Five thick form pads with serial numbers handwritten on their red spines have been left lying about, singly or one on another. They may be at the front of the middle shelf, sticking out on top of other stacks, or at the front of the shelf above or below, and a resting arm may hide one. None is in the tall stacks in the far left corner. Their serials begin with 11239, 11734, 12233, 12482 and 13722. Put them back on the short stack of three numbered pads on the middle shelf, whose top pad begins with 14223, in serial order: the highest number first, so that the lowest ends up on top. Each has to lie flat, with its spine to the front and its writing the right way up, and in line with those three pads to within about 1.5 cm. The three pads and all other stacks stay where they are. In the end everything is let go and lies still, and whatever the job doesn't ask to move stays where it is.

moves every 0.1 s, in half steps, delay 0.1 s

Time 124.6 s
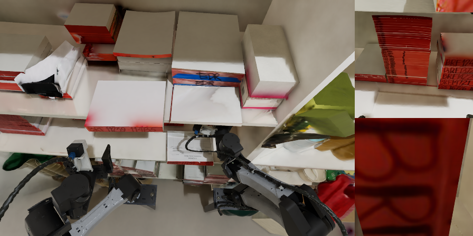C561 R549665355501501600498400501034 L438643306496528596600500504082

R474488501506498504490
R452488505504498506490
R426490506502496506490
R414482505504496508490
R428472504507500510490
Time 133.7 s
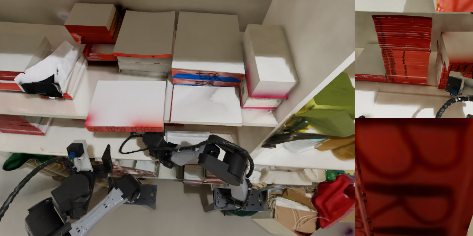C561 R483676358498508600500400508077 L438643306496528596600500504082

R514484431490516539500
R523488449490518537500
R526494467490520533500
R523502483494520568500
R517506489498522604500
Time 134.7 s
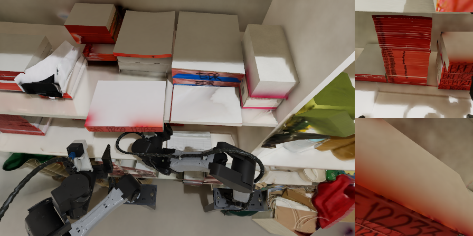C561 R485675349505515599591458501077 L438643306496528596600500504082

R503502520503512590500
R506500534503508556500
R506498544502506538500
R505498552501504520500
R505500558500502508500
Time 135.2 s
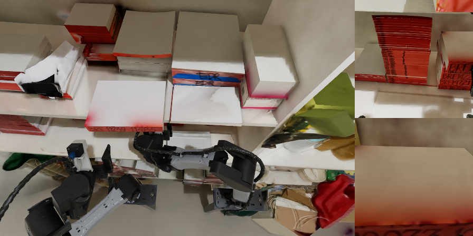C561 R485674353504515599600497496077 L438643306496528596600500504082

R509502564
R511504561
R509506554
R507510548
R506514534
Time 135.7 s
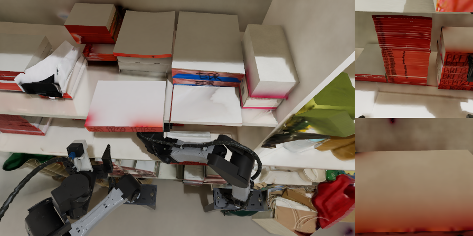C561 R486672361505514599600501495077 L438643306496528596600500504082

R506516532
R504516530500500494500
R504518528500500494500
R503520518498500494500
R500522508496500492500
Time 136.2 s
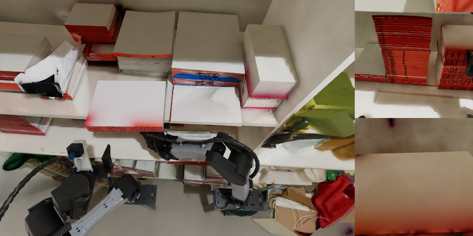C561 R486672364505513599600502495077 L438643306496528596600500504082

R498524500495498490500
R498526496495498490500
R498526494495498490500
R498526496495498490500
R500526498495500490500
R500526498495500490500
R500526498495500490500
R502526498495500490500
R502526498495500490500
R502522498496500492500
R502514498498500494500
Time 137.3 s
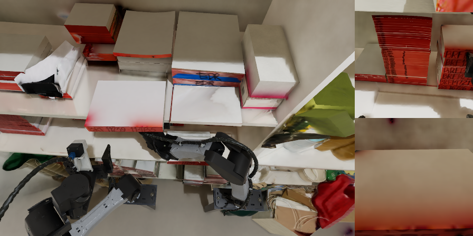C561 R486674364505515599600499495077 L438643306496528596600500504082

R502506498
hold
hold
L502490498502504506500
L506482496505508514500
L508472492509512526500
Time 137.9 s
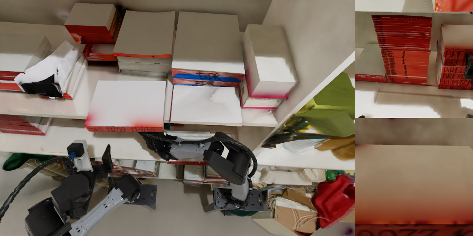C561 R486675364505515599600497495077 L438643306497528596600502502082

L509462487512514531500
L509454485516516537500
L511450483516518541500
L515452485518520545500
L517452485519520547500
